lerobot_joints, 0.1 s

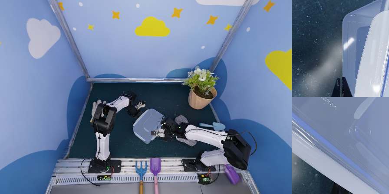R joints 54 78 40 -26 -1 -47, 194 -71 50, 26 34 -90, 96 4 29, 0. L joints -21 116 82 -51 31 20, 327 84 47, -14 -50 -86, -56 -67 48, 0. Camera -136 69 885, 63 -3 -78, -2 -100 3
{"right_j1.pos": 53.7, "right_j2.pos": 78.4, "right_j3.pos": 40.3, "right_j4.pos": -25.9, "right_j5.pos": -1.3, "right_j6.pos": -46.5, "right_grip.pos": 0, "left_j1.pos": -20.8, "left_j2.pos": 115.6, "left_j3.pos": 82.1, "left_j4.pos": -51.0, "left_j5.pos": 31.1, "left_j6.pos": 19.8, "left_grip.pos": 0}

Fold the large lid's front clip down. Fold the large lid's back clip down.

{"right_j1.pos": 53.2, "right_j2.pos": 77.2, "right_j3.pos": 37.4, "right_j4.pos": -11.8, "right_j5.pos": -2.4, "right_j6.pos": -46.0, "right_grip.pos": 0, "left_j1.pos": -21.5, "left_j2.pos": 117.2, "left_j3.pos": 82.0, "left_j4.pos": -54.4, "left_j5.pos": 40.2, "left_j6.pos": 24.1, "left_grip.pos": 0}
